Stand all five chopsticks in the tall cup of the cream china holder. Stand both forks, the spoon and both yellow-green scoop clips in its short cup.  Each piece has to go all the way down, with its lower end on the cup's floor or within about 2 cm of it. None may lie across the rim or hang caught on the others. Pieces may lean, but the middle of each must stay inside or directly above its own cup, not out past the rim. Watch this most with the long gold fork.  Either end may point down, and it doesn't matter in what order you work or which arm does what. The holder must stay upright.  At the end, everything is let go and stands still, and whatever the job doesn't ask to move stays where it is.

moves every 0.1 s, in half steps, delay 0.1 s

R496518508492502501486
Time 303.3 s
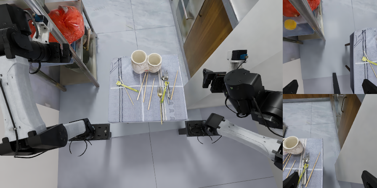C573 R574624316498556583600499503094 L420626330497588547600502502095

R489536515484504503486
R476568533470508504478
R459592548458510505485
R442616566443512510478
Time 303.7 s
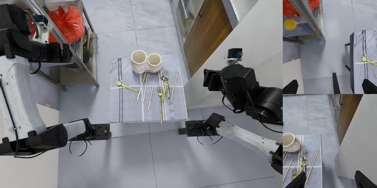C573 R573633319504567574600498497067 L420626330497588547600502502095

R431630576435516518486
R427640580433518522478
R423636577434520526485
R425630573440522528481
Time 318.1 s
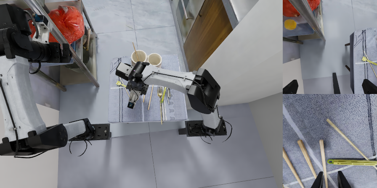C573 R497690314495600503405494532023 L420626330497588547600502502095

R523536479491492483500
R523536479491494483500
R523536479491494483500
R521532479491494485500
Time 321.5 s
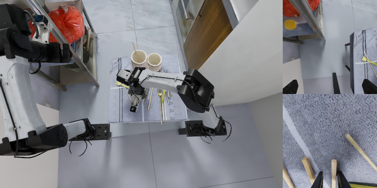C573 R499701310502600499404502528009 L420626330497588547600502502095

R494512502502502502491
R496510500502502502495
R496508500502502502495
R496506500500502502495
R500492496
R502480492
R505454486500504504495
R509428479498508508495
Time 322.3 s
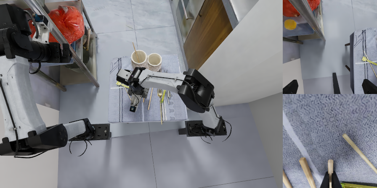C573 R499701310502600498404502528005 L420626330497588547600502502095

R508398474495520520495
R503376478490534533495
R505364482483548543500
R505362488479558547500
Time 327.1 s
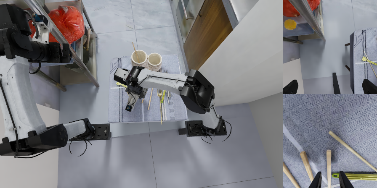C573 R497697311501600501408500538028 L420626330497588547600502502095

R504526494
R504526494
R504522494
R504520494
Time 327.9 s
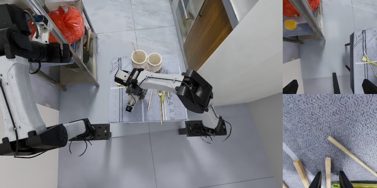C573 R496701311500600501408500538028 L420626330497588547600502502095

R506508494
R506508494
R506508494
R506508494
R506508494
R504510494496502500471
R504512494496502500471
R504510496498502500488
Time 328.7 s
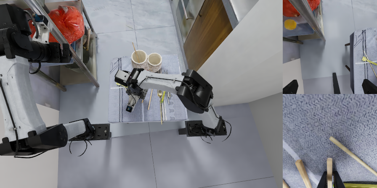C573 R497701310501600501408500538006 L420626330497588547600502502095

R504508496498502500494
R504504496498502500494
R504502496498500500494
R501494488
R495488478
R486470465
R479452453
R477420452498504502494
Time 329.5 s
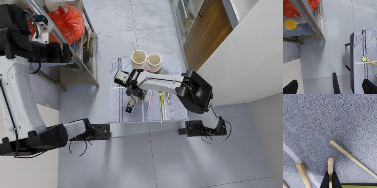C573 R496700306502600500407502537006 L420626330497588547600502502095

R478390467498510508494
R487364487495526522494
R498346498490540535494
R504328504485552549494
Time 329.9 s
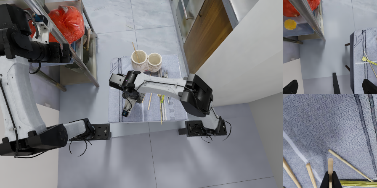C573 R493688302496600497409498542006 L420626330497588547600502502095

R505326512480560557494
R511338519476564559494
R507352520474564561494
R502358526476562563494
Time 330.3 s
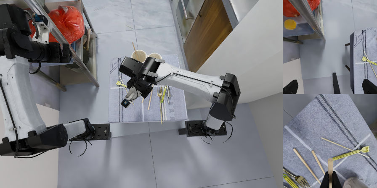C573 R496666305469595493429482568006 L420626330497588547600502502095

R500358536476562565494
R499356548478562567494
R500356558478564569494
R502360570480564571494
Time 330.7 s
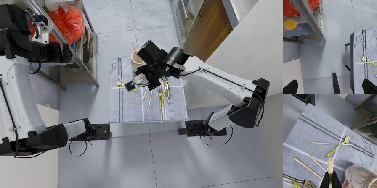C573 R498650312444583497460476588006 L420626330497588547600502502095

R503360578479562573494
R504362590481562573494
R506362599483560575494
R507366609485560575494
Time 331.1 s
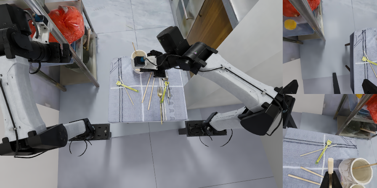C573 R501637325425565511498481598006 L420626330497588547600502502095

R507366615487560575494
R502370622489562575494
R498372624491562576494
R491388618494558572494
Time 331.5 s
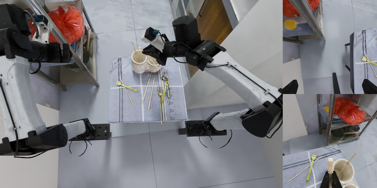C573 R503628342416545530532496595006 L420626330497588547600502502095

R487406615494556568494
R482430599496550558494
R483438585499546552494
R486434563505536542494
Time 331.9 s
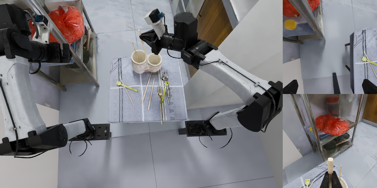C573 R500626357417531547553513584006 L420626330497588547600502502095

R489430545508530537494
R492430528512520529495
R499434518513514523494
R503440514513510519494
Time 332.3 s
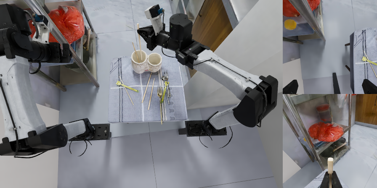C573 R498624361419524554558519579006 L420626330497588547600502502095

R503444510513508517494
R503446510513508515494
R503450508511508513494
R504454506511506511494
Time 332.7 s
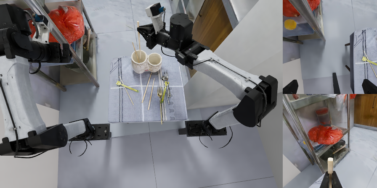C573 R498622362420521556560519578006 L420626330497588547600502502095

R502462502509504509494
R500468498508502506494
R500474498506500504494
R502480496
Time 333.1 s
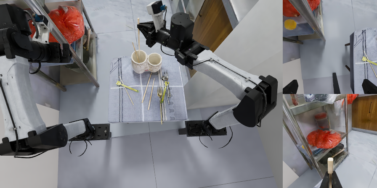C573 R498620363420517558561519577006 L420626330497588547600502502095

R502482496
R502484496
R502484496
R502488498
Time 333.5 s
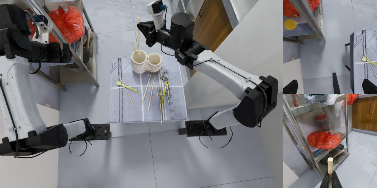C573 R498619363420516558560519577006 L420626330497588547600502502095

R500492498
hold
hold
hold
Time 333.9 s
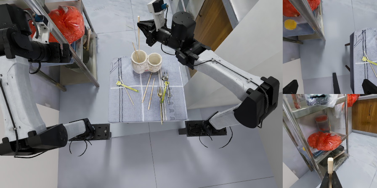C573 R498617363420515558560519578006 L420626330497588547600502502095

hold
R500522500
R502542500
R502570498498500498494
R502600498496500496494
R500610498
R498608498
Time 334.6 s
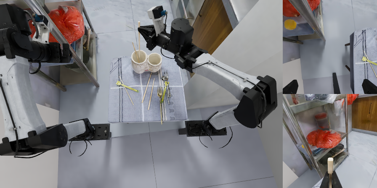C573 R499626362420516558560519577006 L420626330497588547600502502095

R496614502
R494620502
R494622500
R494618496
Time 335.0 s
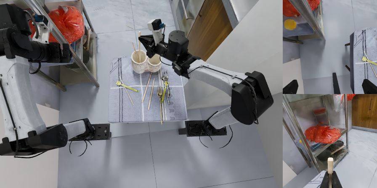C573 R499641361420517558561519577006 L420626330497588547600502502095

R496600494
R496586496
R498564496
R500554496
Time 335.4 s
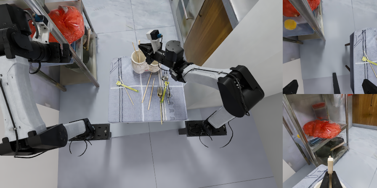C573 R498651361420516558560519578006 L420626330497588547600502502095

R500548494
R502550494
R502548494494500496515
R502548494492500494515
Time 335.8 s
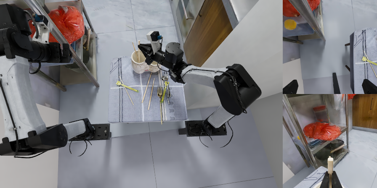C573 R498651361420512558560518578007 L420626330497588547600502502095

R509542489492500494513
R517538483492500494500
R526530476495494486500
R532516468499486480500
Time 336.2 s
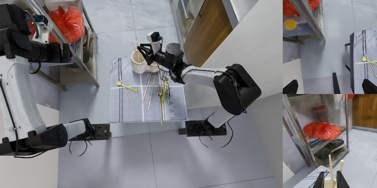C573 R499653360420514558560518578020 L420626330497588547600502502095

R535504458508472470500
R537512450512462461500
R534536434513452449500
R527550420514444441500
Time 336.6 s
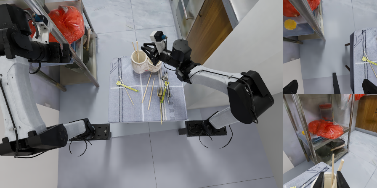C573 R504646355415519549550503586020 L420626330497588547600502502095

R522552409516438439505
R522552403516434437505
R524560399516434437500
R527568395514434435500
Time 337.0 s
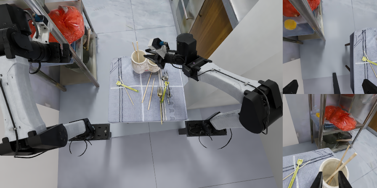C573 R506647344412537529523480595025 L420626330497588547600502502095

R529578390514434435500
R529580388514432435500
R528582379512430437500
R527582383514432437500
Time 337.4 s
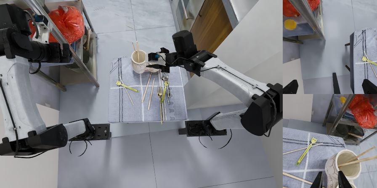C573 R508651331420559510486466593025 L420626330497588547600502502095

R533590390514436435500
R535596396514438431500
R536602404514438431500
R538604410514440429500
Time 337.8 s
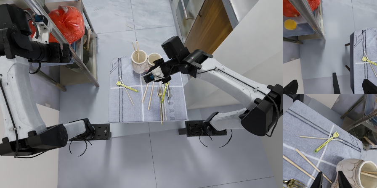C573 R508658317437577497450462578025 L420626330497588547600502502095

R541608416516442429500
R541608420516442429500
R542612431518442429500
R544614441520442429500
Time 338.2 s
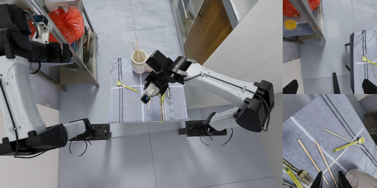C573 R508670305462592492420472554025 L420626330497588547600502502095

R545612455518446435500
R546608465518452439500
R543596481513462449500
R541588487511468455500
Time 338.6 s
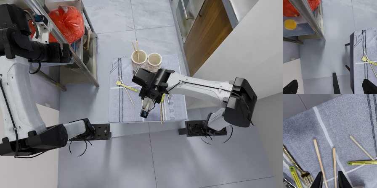C573 R509684299487599498405488529025 L420626330497588547600502502095

R539574492504480466500
R537564492500488474500
R537550492497494480500
R541544487495494480500
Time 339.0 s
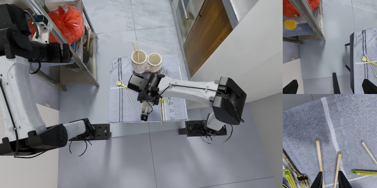C573 R509689300492600502403492522025 L420626330497588547600502502095

R543544483491496477500
R543540481491496477500
R545540479489496477500
R545540481489496477500
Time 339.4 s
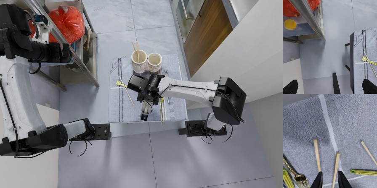C573 R509690300492600503403492521025 L420626330497588547600502502095

R539534482491498479500
R529520486493498486500
R519506491497500492500
R510500495
